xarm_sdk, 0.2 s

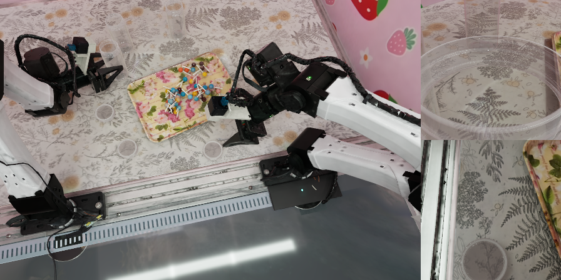R 99 -120 121, -1 69 -72, 100 1 0, 76. L 394 142 58, 44 -87 -20, -89 -46 3, 54. Camera -146 -33 710, 35 -8 -93, -20 -98 1
right.set_servo_cartesian([99.3, -120.0, 120.5, -179.9, -44.0, 90.5])
right.set_gripper_position(681)
left.set_servo_cartesian([393.8, 141.7, 57.7, 171.9, -78.5, -54.8])
left.set_gripper_position(484)

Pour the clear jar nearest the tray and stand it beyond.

right.set_servo_cartesian([99.3, -120.0, 120.5, -180.1, -44.0, 90.7])
right.set_gripper_position(682)
left.set_servo_cartesian([399.1, 145.0, 51.9, 175.4, -77.5, -56.7])
left.set_gripper_position(355)
